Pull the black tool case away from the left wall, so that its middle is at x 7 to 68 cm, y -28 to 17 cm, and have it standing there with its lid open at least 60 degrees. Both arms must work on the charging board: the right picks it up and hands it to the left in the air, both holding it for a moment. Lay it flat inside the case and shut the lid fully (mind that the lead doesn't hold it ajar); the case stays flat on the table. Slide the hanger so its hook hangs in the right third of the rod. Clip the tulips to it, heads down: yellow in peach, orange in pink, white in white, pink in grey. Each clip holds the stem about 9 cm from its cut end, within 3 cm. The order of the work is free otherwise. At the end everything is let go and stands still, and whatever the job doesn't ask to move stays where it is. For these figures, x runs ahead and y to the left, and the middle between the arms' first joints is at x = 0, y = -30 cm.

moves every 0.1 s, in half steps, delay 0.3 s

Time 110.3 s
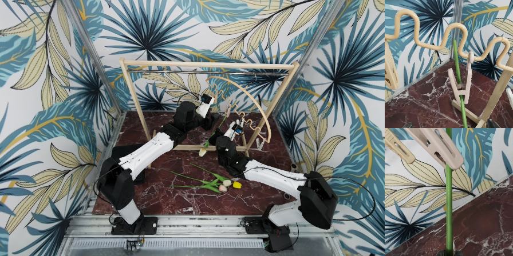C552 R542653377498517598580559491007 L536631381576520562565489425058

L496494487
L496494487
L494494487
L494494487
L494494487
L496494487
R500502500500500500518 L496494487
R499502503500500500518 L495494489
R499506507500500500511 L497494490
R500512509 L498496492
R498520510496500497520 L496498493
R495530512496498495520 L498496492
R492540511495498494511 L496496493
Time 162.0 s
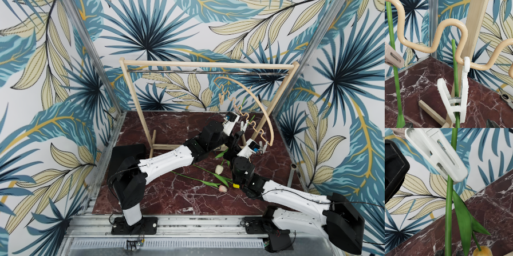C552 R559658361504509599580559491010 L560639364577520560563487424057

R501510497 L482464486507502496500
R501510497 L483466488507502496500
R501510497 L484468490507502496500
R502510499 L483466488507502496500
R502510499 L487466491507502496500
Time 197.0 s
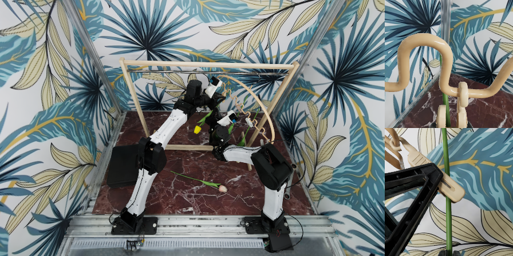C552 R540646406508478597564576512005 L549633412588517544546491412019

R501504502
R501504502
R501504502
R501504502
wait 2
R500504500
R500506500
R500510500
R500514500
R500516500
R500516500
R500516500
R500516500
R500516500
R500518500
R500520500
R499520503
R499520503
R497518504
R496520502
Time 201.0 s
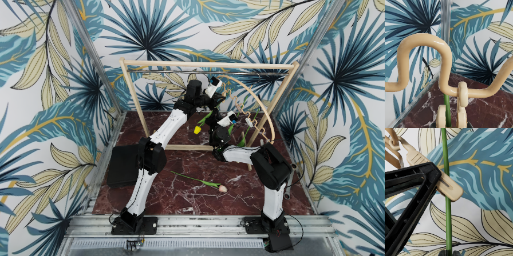C552 R540646406508477597564576513005 L549633412588517544546492412019

R499512503
R499512503 L500498500500498500522
R498510501 L500498500500498500522
R498510501 L497498504500498500518
R498510501 L497494504
R501510502 L492494506499500498518
R501510502 L487494506499500498518
R501510502 L479492502496500497510
R498510501 L464490500
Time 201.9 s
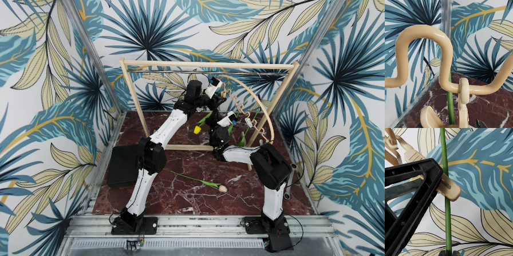C552 R540646406508477597564576513004 L549634412588518544546493412044

R498510501 L444480490
R498510501 L436466483
R498510501 L449462483504500494500
R498510501 L459458485505502493500
R499508503 L469470486504502494500
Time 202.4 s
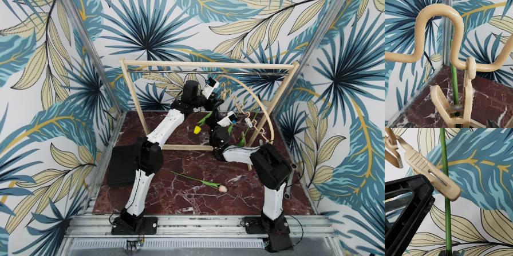C552 R540647406508477597564576513004 L543635411587520544546491412057

R501508502 L471486490
R501508502 L472492494
R498508501 L476490496
R498508501 L480488496
R498508501 L483488497
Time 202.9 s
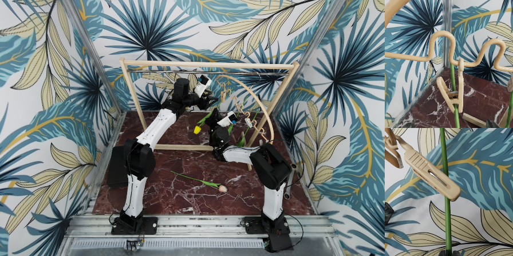C552 R540647406508477597564576513004 L535628407588518544546493412057

R499508503 L483488497
R499508503 L481490498
R499508503 L481492498
R498508501 L487496500
R499508503 L492498502
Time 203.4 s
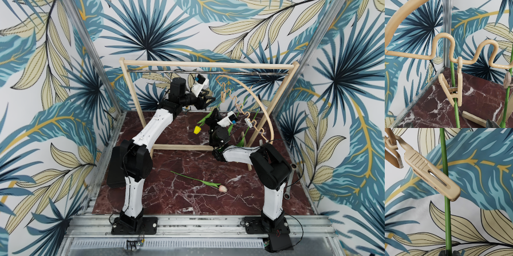C552 R540647406508477597564576513004 L532626405588517544546493411057

R501508502 L495500504
R501508502 L495502504
R498508501 L496502506
R498508501 L496502506
R499508503 L496502506
R501508502 L496502506
R499508503 L496502506
R498508501 L496502506
R498508501 L498502505
R499508503 L500502504
R501508502
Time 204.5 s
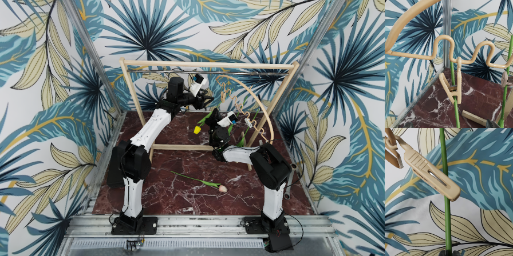C552 R540647406508477597564576513004 L530625405588517544546493411057

R501508502 L501504502
R498508501 L501504502
R498508501 L501504502
R498508501 L501506502
R501508502 L501506502
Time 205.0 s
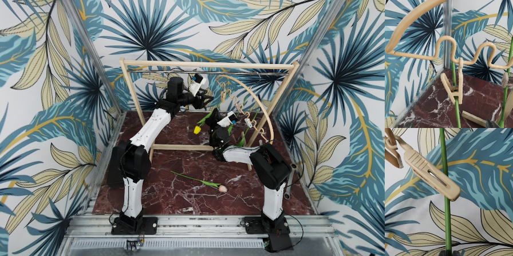C552 R540647406508477597564576513004 L530625405588516544546492411057

R500508504496502497521 L503502483496498502500
R500508504496500497521 L507500463495498503500
R500506509497500499513 L510492415494494505500
R503500510 L511476377494492505500
R501502511501500502520 L513468340496492506500
R502502513501500502520 L506464330499490503500
R504502512502500504510 L493480336499488503500
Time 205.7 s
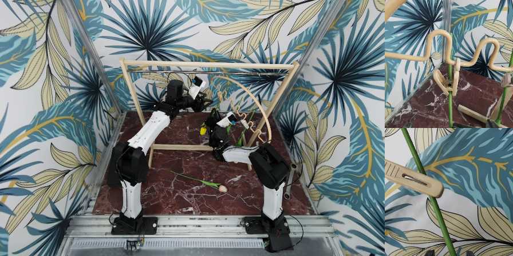C552 R540649406508478597565575512025 L529627399587520545547489412057

R504498509 L485498347497486504500
R502502504503500505500 L480510356496486502500
R499506498501500506500 L476518356497486499500
R493514486495500509500 L470528357496490497500
R488524475489500510500 L466534358498492496500
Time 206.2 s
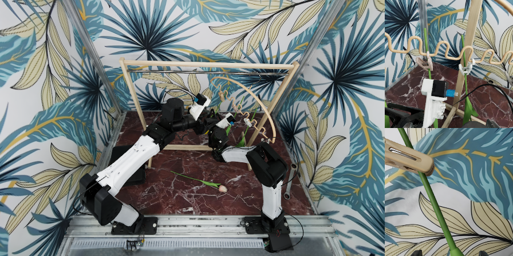C552 R540654408507481598567574509044 L530620361587520545547491412057

R482538464480502510500 L472540380500494496500
R473542455476502510500 L481548398498494496500
R471536450473500504495 L506546448499492498500
R474528448473498500495 L523542484498490501500
R477512449474488484490 L529528515498488501500
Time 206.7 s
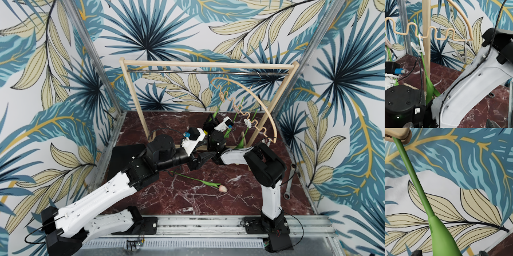C552 R537663405506490599567574503044 L525624327589516542544490411057

R473516453470478466490 L529520523498490501500
R470526452466468450490 L520512517500492500500
R463524451467460443490 L512508512
R464516444472452438491 L508506507
R500500500500500500500 L500500500500500500500
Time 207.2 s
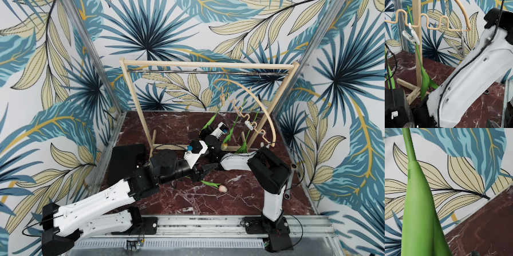C552 R531672396499508600575566495031 L527630322589517543545489411057

R500500500500500500500 L500500500
R503494505504506507500
R500480500504502505500
R504472503505502506500
R504470503505504506500
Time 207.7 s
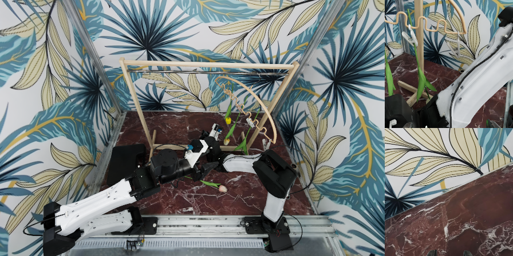C552 R527679392488523597588548499021 L528629323589515544546489412057

R504472503505504506500 L502504499
R503472501505502506500
R504470503505504506500
R504470503505504506500
R504470503505504506500
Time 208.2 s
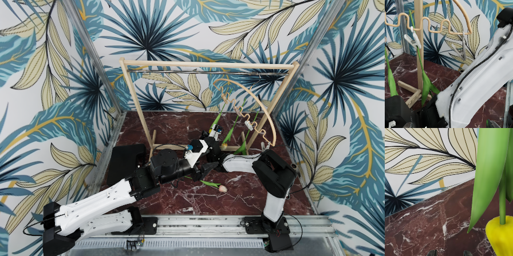C552 R527680392488523597588548499021 L528629323589515544546489412057

R504470503506504508500
R504470503506504508500
R504470503506504508500
R504470503506504508500
R504470503506504508500
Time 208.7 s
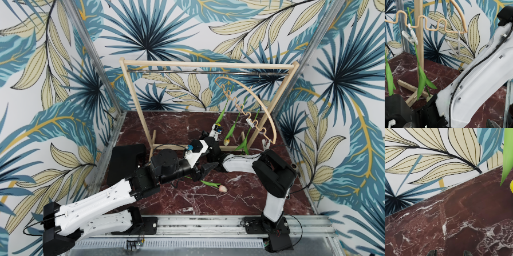C552 R527680392488523597588548499021 L528629323589516544546489412057

R504472503505504506500
R504472503505502506500
R502474504505502506500
R501478502504502505500
R499480503504500505500 L501496502
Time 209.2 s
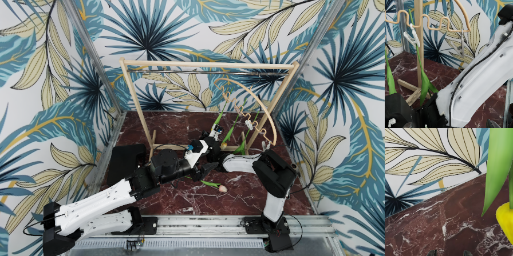C552 R528679392489523597588548499021 L528629323588516544546489412057

R501480502504502505500 L500496500
R499480503504500505500
R499480503504500505500
R499480503504500505500
R499482503504500505500
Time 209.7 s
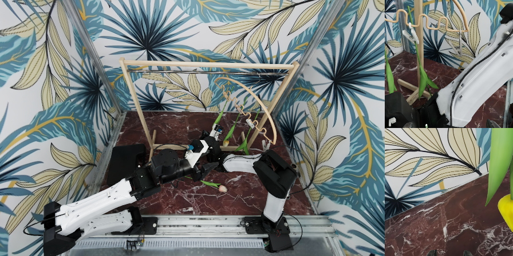C552 R528679392489523597587549499021 L528630323588516544546489412057

R499480503504500505500
R499482503
R498482501
R498484501
R498484501
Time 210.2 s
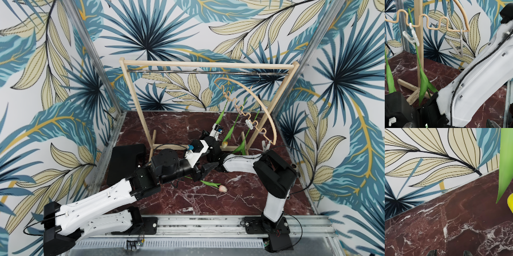C552 R528678392489522597587549499021 L528630323588516544546489412057

R499484503
R499484503
R499484503
R499484503
R499484503
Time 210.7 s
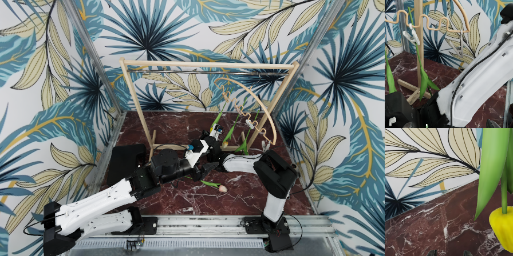C552 R528678392489522597587549499021 L528629323588516544546489412057

R499486503
R498486501
R498488501
R498488501
R499488503
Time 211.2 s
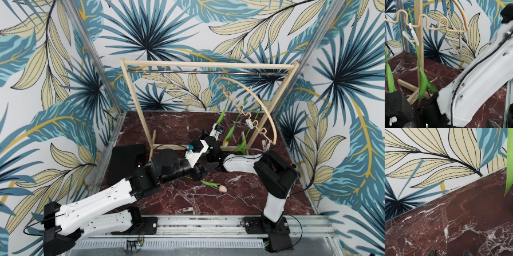C552 R528678392489522597587549499021 L528629323588516544546489412057

R499488503
R499490503
R498488501
R498488501
R499490503
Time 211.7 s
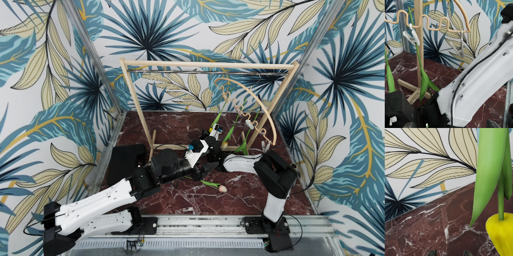C552 R528678392489522597587549499021 L528629323588516544546489412057

R499490503
R499490503
R498490501
R499490503
R498490501
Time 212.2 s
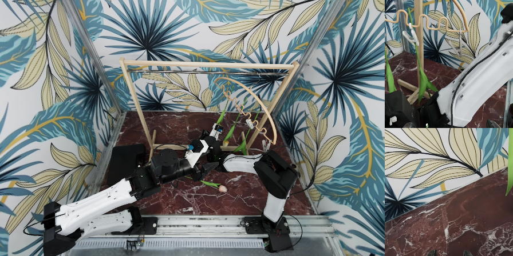C552 R528677392489522597587549499021 L528629323588516544546489412057

R499492503
R498490501
R498490501
R498492501
R499492503
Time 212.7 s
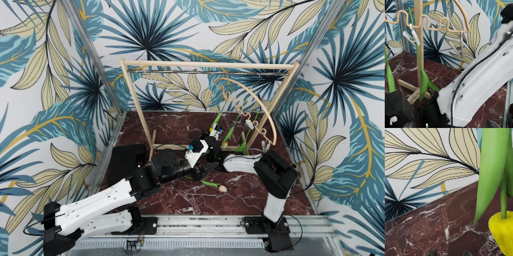C552 R528677392489521597587550499021 L528629323588516544546489412057

R499492503
R498492501
R498492501
R498492501
R499492503
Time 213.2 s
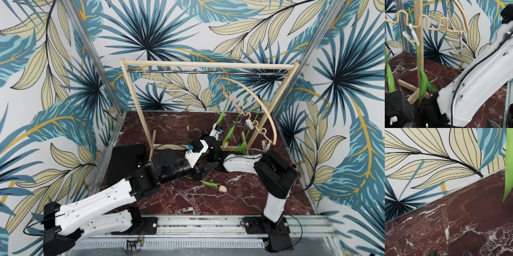C552 R528677392489521597587550499021 L528629323589516544546489412057

R499492503
R499492503
R498492501
R498492501
R498492501
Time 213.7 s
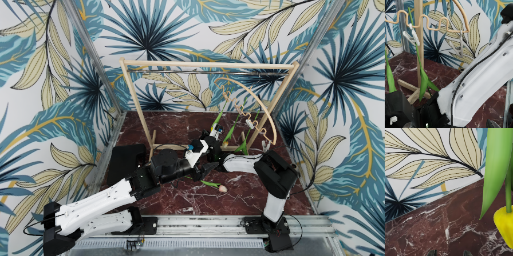C552 R528677392489521597587550499021 L528629323589516544546489412057

R498492501 L500502500
R498492501
R498492501
R501494502
hold
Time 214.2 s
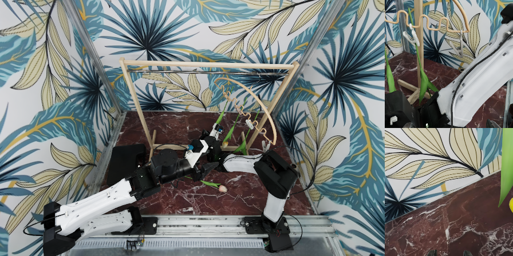C552 R528677392489521597587550499021 L528629323589516544546489412057

hold
hold
hold
hold
R500500500
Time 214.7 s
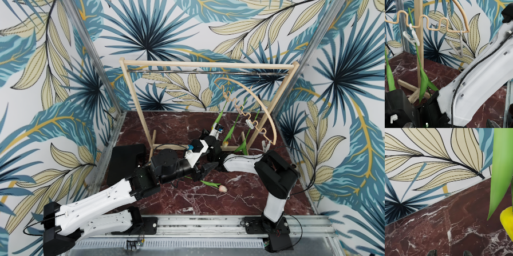C552 R528676392488520597586550500021 L528629323589516544546489412057

hold
hold
hold
hold
hold
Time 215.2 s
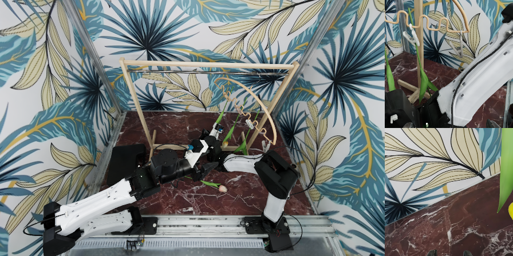C552 R528676392488520597586551500021 L528629323589516544546489412057

hold
hold
hold
hold
hold
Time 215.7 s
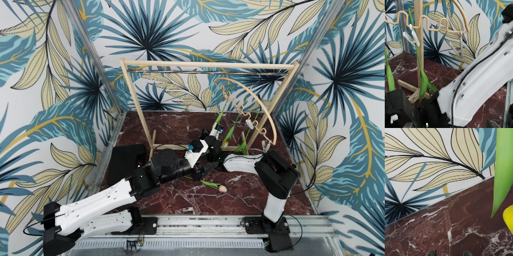C552 R528676392488520597586551500021 L528629323589516544546489412057

hold
hold
R496504493496494493500
R494508487494488487500
R489518472488474470500
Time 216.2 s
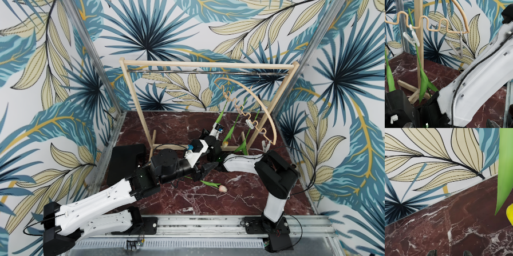C552 R528676392488520597586551500021 L528629323589516544546489412057

R484532459480462454500
R483550439474450439500
R484566427471444432500
R488580417468438426500
R490586411468434426500
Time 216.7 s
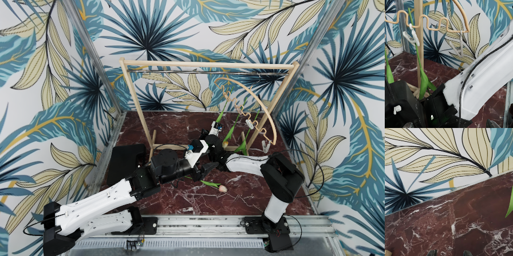C552 R525673389480524595590543508021 L528629323589516544546489412057

R494590402466430427500
R498590396467426429500
R505588388467424434500
R509586382468420435500
R517582376468418440500
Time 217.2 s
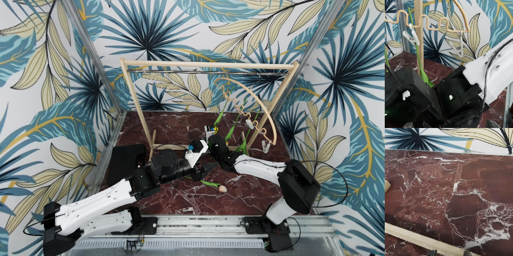C552 R522678376461547579592513537021 L528629323589516544546489412057

R521580371467418443500
R528574366467416447500
R530568362467414451500
R529562368469418460500
R527558373469422464500
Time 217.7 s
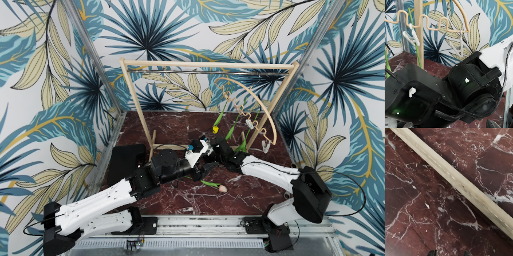C552 R523687358451571550568495573021 L528629323589516544546489412057

R511564401474438475500
R498570423478452482500
R490572452483470488500
R489578465485480487500
R494560474488488490500
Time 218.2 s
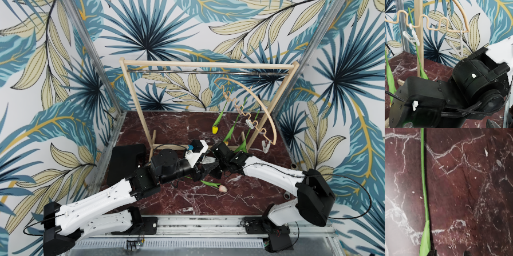C552 R526696339452586519531496595021 L528629323589516544546489412057

R497544477490490494500
R503534479491492495500
R505532478491494495500
R506534477490494494500
R508534476490494494500
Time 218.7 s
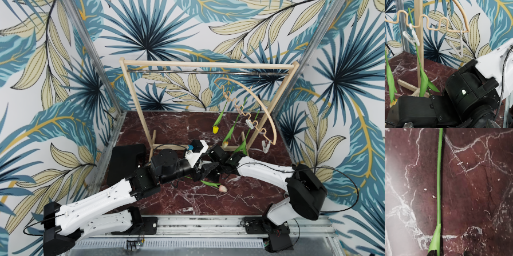C552 R524701336454588513523498597021 L528629323589516544546489412057

R508534476490494494500
R508534476490494494500
R508534476490494494500
R506532477490494494500
R508532476490494494500
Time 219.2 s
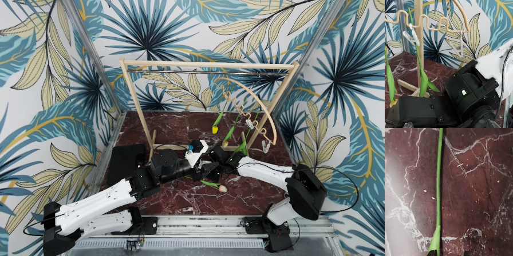C552 R524702337453587513523498597021 L528629323589516544546489412057

R508532476490494494500
R508532476490494494500
R508532476489494492500
R506532477490494494500
R507528479490494494500
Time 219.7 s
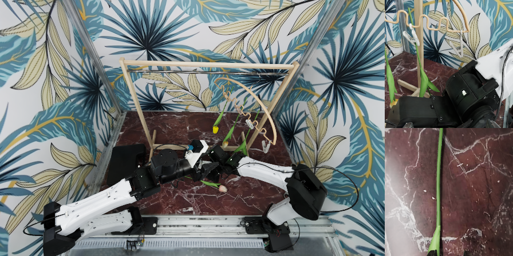C552 R524702337453587513523498597021 L528629323589516544546489412057

R506528481492494493500
R506526481492496493500
R506526481492496493500
R507526483492496493500
R507526483492496493500
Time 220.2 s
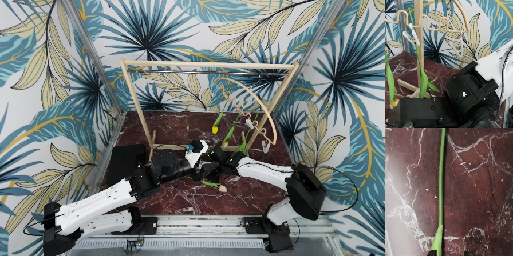C552 R524702336453588512522499597021 L528629323589516544546489412057

R507526483492496493500
R507526483492496493500
R507526483492496493500
R507526483492496493500
R508522485493496495500
R507514488494498496500
R505506493
R504504494
R505504496
R493508504501502502500
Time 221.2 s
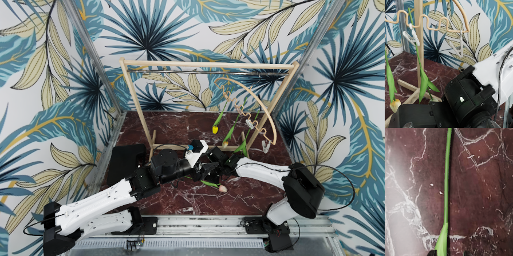C552 R524705334455589509521500598021 L528629323589516544546489412057

R483512511504502505500
R471532510
R464544509502504504500
R466552508500504500500
R471548510
R479530512503506501500
R484520512504506503500
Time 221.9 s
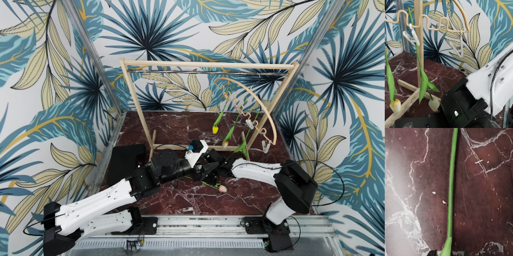C552 R521711334455589508519501598021 L528629323589516544546489412057

R487518511503506501500
R492514511503506501500
R495512509502506499500
R497506508502506499500
R499506507502506499500
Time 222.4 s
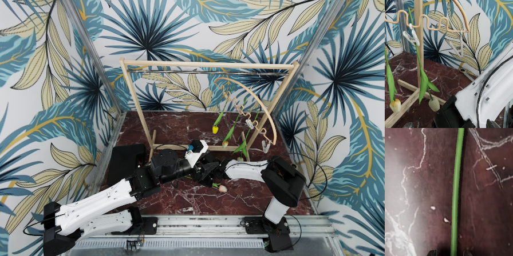C552 R517718334455589507519502598021 L528629323589516544546489412057

R499506507
R501506506502506499495
R503506505501506497495
R503506505501506497491
R503506505501506497492
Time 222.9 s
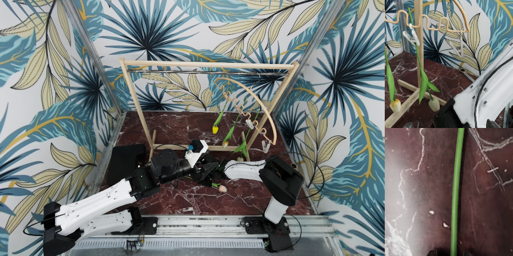C552 R517718334455589507519502598020 L528629323589516544546489412057

R503506505501506497493
R504506505501506497495
R505506506501506497495
R505506506
R505506506
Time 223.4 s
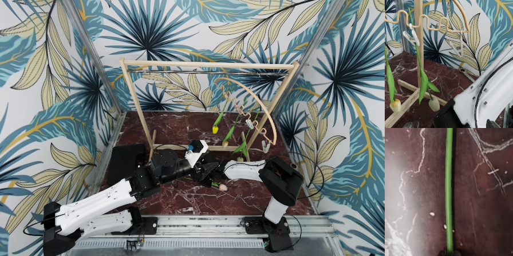C552 R516718334454589507519502598004 L528629323589516544546489412057

R504506505
R506506504498506496505
R510506502497504495500
R510500502498504496500
R508492503
R506486504
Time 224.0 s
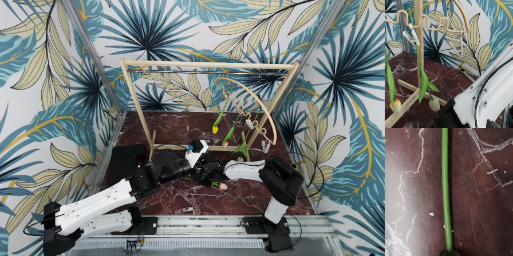C552 R516718334454589508520502598004 L528629323589516544546489412057

R504480505501504497500
R503480505
R501480506
R501480506
R501480506
R501480506
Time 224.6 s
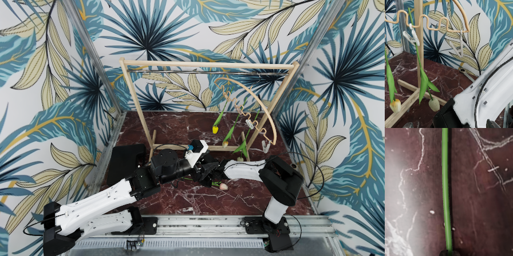C552 R517718334456589507520502598004 L528629323589516544546489412057

R501480506
R501480506
R501480506
R497480508
R493482508
R493488508
R495494504
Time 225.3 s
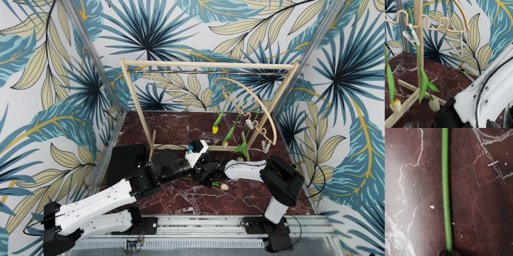C552 R518718333457590507521502598004 L528629323589516544546489412057

R495496504
R495494504
R495494504
R495494504
R495494504
R495494504
R495494504
R495494504
R495496503
R495496503
R495498504
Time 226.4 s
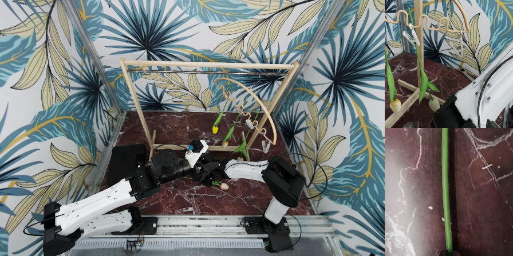C552 R518716334457590508521501598004 L528629323589516544546489412057

R495490503
R495482503
R496462502
R498448501
R502432499
R505426496
R515428490498506496500
R525430488497512495500
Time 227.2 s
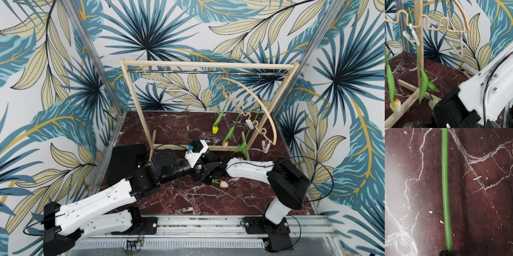C552 R516709335454588510521500598004 L528629323589516544546489412057

R545446487503530496500
R556456488506544499500
R571470490511560504500
R579484492512570505500
R580490499514576511500
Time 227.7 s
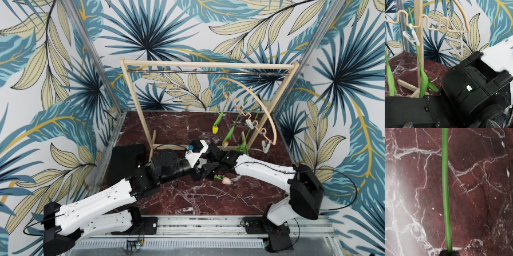C552 R518692336453586517529497596004 L528629323589516544546489412057

R575488508518578518500
R573482513524580526500 L503500501
R571476517527580531500 L508500503
R571474518527578536500 L527504509
R573474522528578540500 L546508517
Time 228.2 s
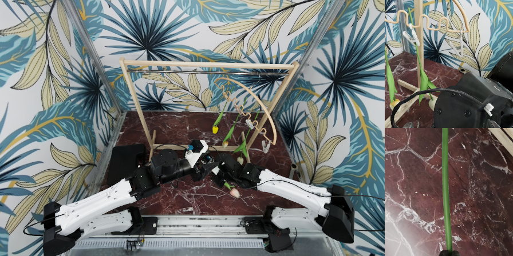C552 R533686332458580542564493577004 L528629323589516544546489412057

R578476522527576542500 L574510528500498500500
R579478519529574546500 L591500535501496497500
R581480520530572548500 L602484539503494492500
R583482519531572549500 L603472543505494487500
R585484518532570551500 L602472544505492487500
